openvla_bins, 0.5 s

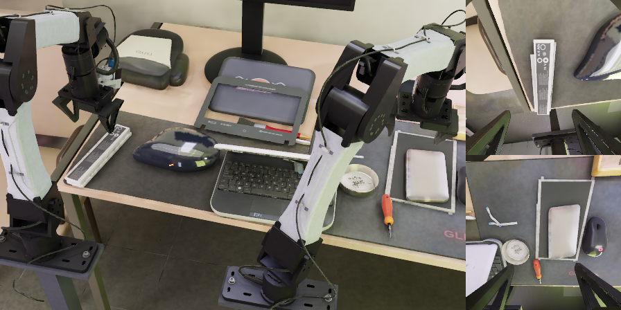R 376 -42 1117, 3 59 81, 97 18 -16, 92. L -312 -72 1198, 0 74 67, 91 28 -30, 92. Camera 862, 0 -73 -68

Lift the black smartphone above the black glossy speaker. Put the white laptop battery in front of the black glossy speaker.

156 150 156 118 127 130 255 128 130 130 128 128 128 255
